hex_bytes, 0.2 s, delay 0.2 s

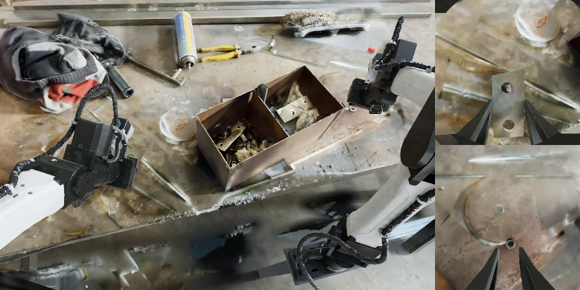R 434 652 486, 14 89 43, 95 0 -31, 31. L -203 646 266, 14 88 45, 97 -2 -24, 52. Camera 700, 3 89 46, 100 -4 0

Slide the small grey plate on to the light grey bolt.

800800800800800800AA97E77FF8398008008008F2
